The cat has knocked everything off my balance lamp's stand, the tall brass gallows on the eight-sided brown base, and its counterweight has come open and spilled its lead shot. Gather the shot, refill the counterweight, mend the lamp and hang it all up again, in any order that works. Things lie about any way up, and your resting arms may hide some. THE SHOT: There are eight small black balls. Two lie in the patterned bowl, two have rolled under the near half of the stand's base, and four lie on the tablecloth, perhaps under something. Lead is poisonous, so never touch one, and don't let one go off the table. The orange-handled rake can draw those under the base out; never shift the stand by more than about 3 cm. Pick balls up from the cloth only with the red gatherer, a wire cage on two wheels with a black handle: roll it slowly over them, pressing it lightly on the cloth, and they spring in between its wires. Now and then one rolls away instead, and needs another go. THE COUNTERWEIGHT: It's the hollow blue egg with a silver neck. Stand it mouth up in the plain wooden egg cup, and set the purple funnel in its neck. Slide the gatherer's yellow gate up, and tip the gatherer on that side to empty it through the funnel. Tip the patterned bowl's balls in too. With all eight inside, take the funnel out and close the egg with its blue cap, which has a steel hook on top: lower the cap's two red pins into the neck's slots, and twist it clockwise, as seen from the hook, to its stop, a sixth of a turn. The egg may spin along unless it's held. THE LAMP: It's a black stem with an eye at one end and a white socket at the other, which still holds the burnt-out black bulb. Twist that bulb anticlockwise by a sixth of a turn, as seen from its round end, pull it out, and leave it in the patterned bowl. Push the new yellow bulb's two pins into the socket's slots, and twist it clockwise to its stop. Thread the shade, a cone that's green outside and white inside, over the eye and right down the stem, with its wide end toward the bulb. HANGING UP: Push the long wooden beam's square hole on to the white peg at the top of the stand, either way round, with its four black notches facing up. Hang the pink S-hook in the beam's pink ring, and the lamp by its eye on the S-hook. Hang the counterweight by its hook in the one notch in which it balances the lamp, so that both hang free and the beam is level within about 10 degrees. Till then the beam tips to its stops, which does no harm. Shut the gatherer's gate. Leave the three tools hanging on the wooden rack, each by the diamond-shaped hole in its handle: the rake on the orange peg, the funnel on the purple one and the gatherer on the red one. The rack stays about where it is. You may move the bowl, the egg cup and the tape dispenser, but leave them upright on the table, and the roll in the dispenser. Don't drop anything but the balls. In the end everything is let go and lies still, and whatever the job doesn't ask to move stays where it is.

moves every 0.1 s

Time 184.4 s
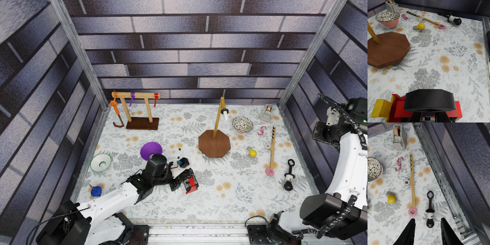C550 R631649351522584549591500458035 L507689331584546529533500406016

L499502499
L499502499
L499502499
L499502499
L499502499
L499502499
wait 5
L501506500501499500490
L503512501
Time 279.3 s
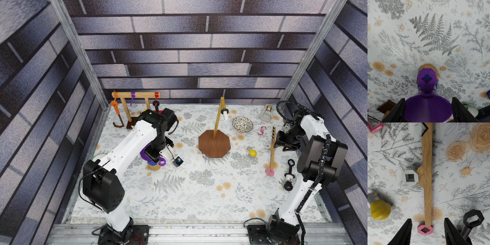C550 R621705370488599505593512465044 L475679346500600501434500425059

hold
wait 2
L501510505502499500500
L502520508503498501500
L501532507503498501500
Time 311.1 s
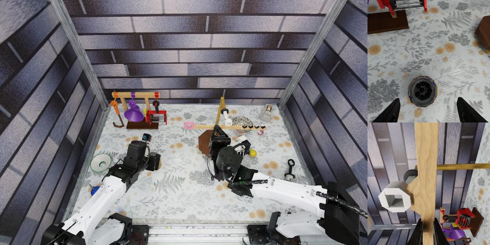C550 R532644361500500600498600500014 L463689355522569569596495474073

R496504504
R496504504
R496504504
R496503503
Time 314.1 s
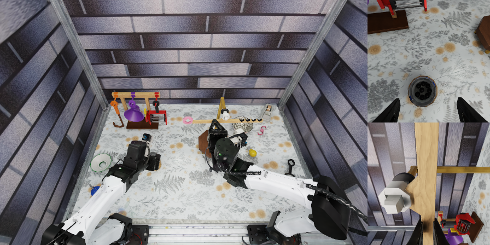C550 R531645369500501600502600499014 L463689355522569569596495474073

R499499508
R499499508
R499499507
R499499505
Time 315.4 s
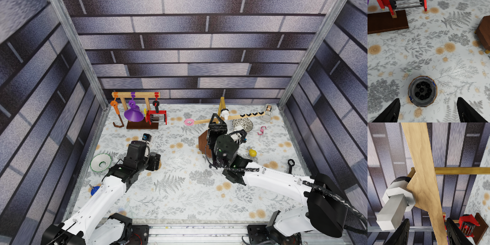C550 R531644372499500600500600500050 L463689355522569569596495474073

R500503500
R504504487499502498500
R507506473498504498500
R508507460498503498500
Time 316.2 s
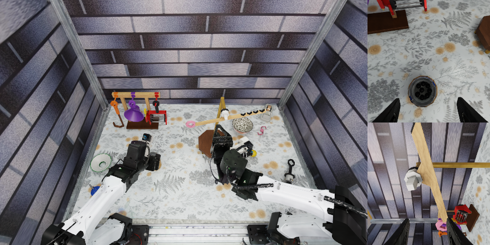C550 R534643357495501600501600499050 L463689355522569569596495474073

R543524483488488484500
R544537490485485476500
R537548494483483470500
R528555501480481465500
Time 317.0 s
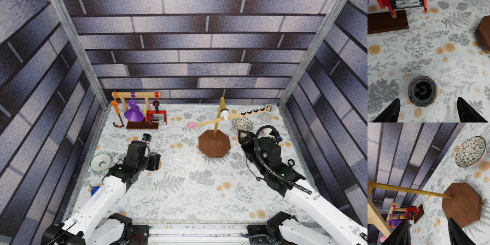C550 R562662362484539591551582474054 L463689355522569569596495474073

R525542521477474470500
R532538524478474474500
R536534527479473477500
R540532529481474480505
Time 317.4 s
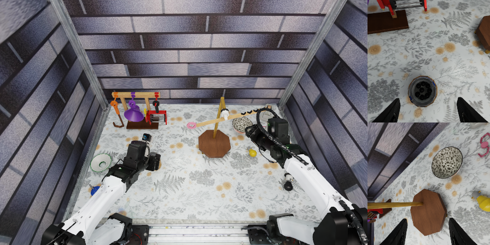C550 R578673375483563576574559467057 L463689355522569569596495474073

R542530529483474483505
R544532526484475484500
R547533524485476485500
R547538521483477484500
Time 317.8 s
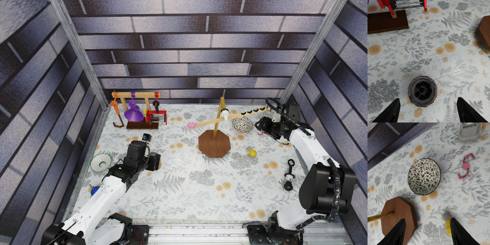C550 R597682388482577561587541474060 L463689355522569569596495474073

R547541519481478483500
R540542514479478481500
R534541508478478480500
R522536501477479478500
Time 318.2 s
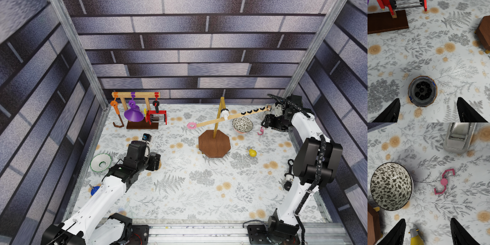C550 R611693399487588545597521488060 L463689355522569569596495474073

R513530497477481478500
R504525495481485482500
R498522495484488486500
R494524494488492491500
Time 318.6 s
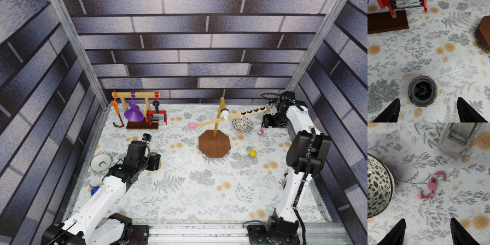C550 R614699403497595532600503500060 L463689355522569569596495474073

R496525495491495494500
R498520493493498497500
R499514493494499498500
R498510493495500499500
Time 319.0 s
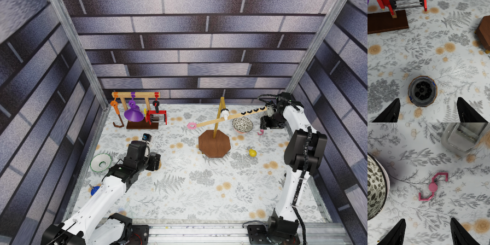C550 R614703403499596529600500503060 L463689355522569569596495474073

R498508493496500499500
R497508493496500499500
R497508493496500499500
R497508493496500500500
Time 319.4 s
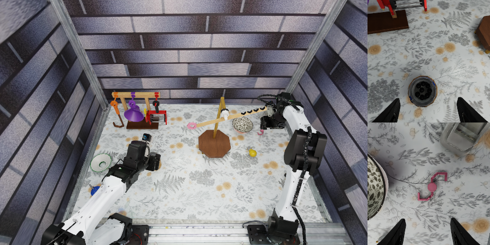C550 R614703403500596529600499503060 L463689355522569569596495474073

R496508494496500500500
R497508494496500501500
R498506494497500501500
R499504495
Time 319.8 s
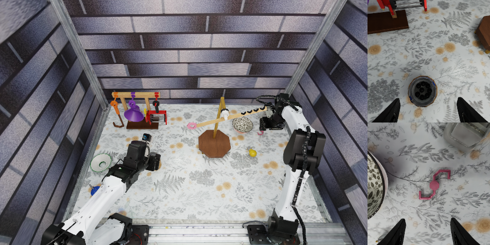C550 R613705401499597526600500504060 L463689355522569569596495474073

R500501498
R500498500
R501497501
R501497501
R501497501
R501497501
R501497501
R501497501
R501497501
R500497501
R500497501
R500497501
R500497501
R500497501
R500509506
R500520512502500499500
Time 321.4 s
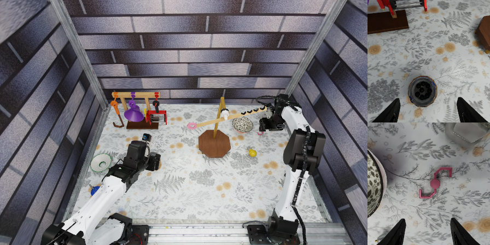C550 R613706401499597526600500504060 L463689355522569569596495474073

R500529514
R500540512
R499542507498500500496
R497538504497500501500
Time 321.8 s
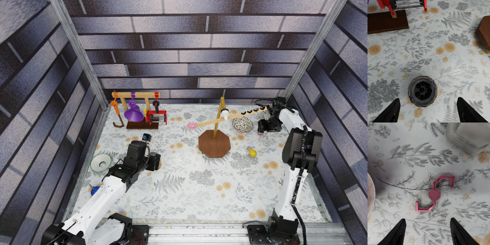C550 R614713404500596527600499504058 L463689355522569569596495474073

R497525503
R498517503
R497513501
R497513500
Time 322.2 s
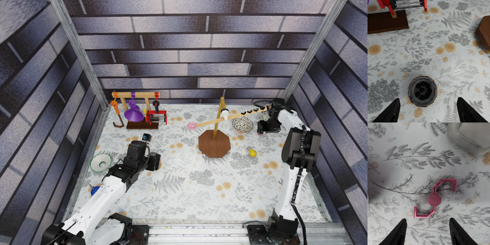C550 R614715405500596527600499504057 L463689355522569569596495474073

R497513499
R497514499
R497513499
R498510498
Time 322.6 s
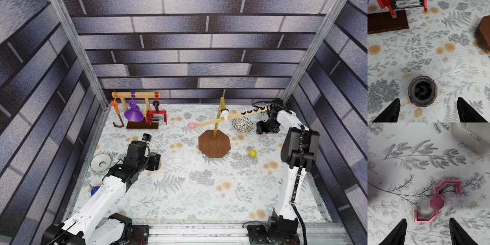C550 R613718405499597526600500504057 L463689355522569569596495474073

R499505499
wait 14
R500499500
hold
hold
R501500500
R500501500
R500502500
R500502500
R500503500
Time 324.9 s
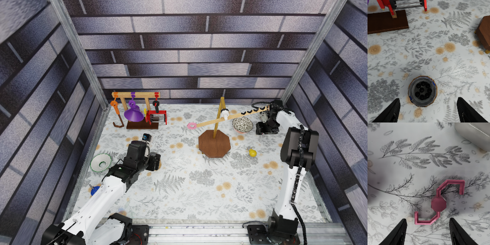C550 R613719405499597526600500504057 L463689355522569569596495474073

R500503499499500500493
R500504499499500500493
R500504499499500500491
R500504499499500500494
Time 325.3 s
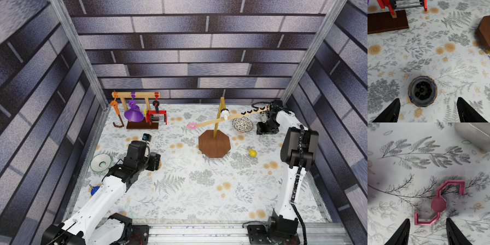C550 R613719405499597526600500504047 L463689355522569569596495474073

R500502499499500500460
R500500500500500499460
R500499500500500499473
R500499500500500500495
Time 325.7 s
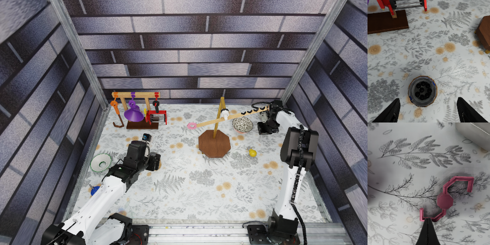C550 R613719405499597525600500504000 L463689355522569569596495474073

hold
hold
R499493497500500500527
R500487494499500500527
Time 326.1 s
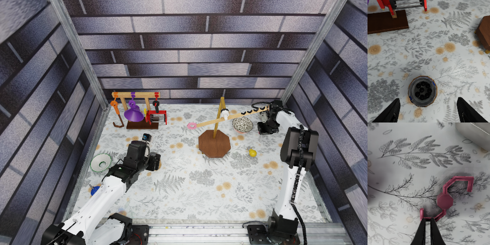C550 R613719404499597525600500504017 L463689355522569569596495474073

R500483494500500500540
R500479495501500499538
R501478499502500499527
R501478500503500499509
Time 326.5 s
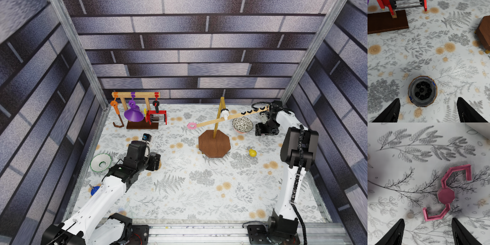C550 R613720403499597523600501504063 L463689355522569569596495474073

R501478501503500499500
R501479501503500499500
R501479501504500499500
R501479502504500499500
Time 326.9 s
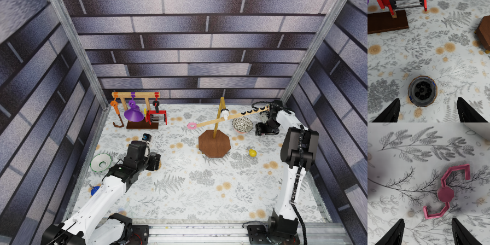C550 R613718403499597523600501504063 L463689355522569569596495474073

R501481502504500499500
R501486501
R501494500
hold
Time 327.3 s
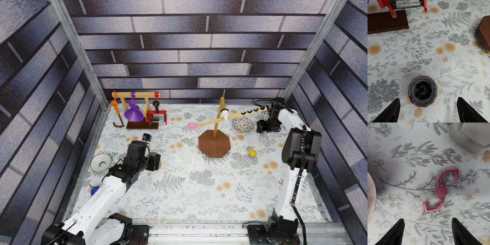C550 R613713404499596527600500504063 L463689355522569569596495474073

R500504498
R500504499
R500504499
R500504499
R500504499
R500503499
R500503499
R500503499
R500503499
R500503499
R500503499
R500503499
R500503499
R500503499
hold
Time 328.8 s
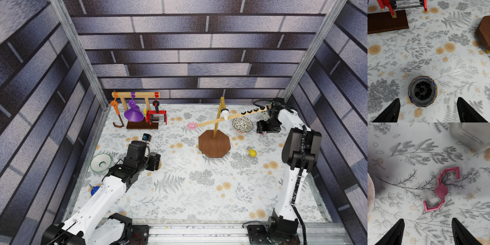C550 R613714403499597526600500504063 L463689355522569569596495474073

hold
hold
hold
R502507504499491501500
R504514506499481501500
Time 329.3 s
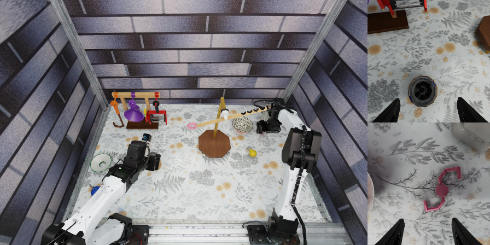C550 R613714404499597526600499507063 L463689355522569569596495474073

R506515506499480501500
R508514504498483501500
R506515502499490502500
R501517503499494502500
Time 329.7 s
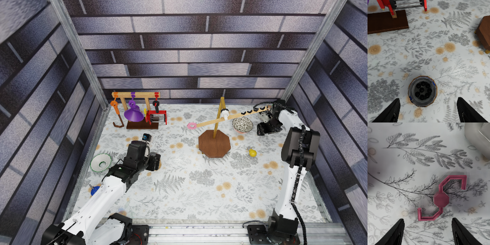C550 R615718404496597524598499521063 L463689355522569569596495474073

R498514503500496502500
R497513502499497502500
R497510501499498503496
R497509500499498503500
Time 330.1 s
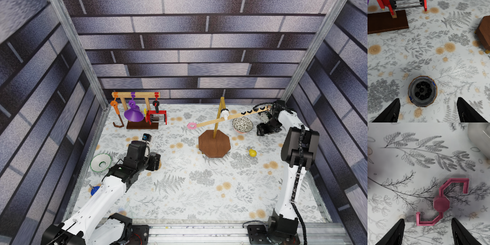C550 R615720405496597524597499522061 L463689355522569569596495474073

R497509500499498503492
R497509500499499502494
R498508500499499502492
R499507500499500501494
